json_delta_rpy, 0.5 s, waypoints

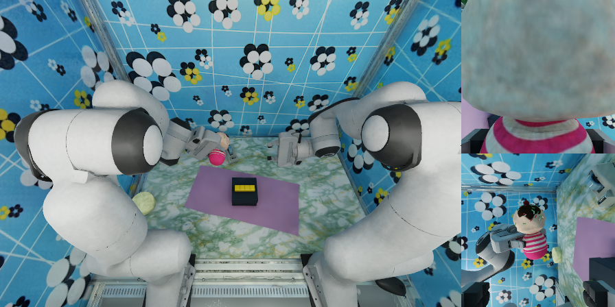R 427 -104 229, -3 99 -13, -2 -13 -99, 77. L 437 133 209, -8 -82 -56, -16 -55 82, 66. Camera -114 66 881, 63 1 -77, 0 -100 -1

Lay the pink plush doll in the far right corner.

{"right": {"position": {"x": 6.4, "y": 1.5, "z": 11.8}, "rotation": {"roll": 2.7, "pitch": -0.9, "yaw": -1.8}, "grip": 1.00}, "left": {"position": {"x": 14.4, "y": -81.2, "z": 11.1}, "rotation": {"roll": -17.8, "pitch": 5.6, "yaw": 4.1}, "grip": 0.78}}
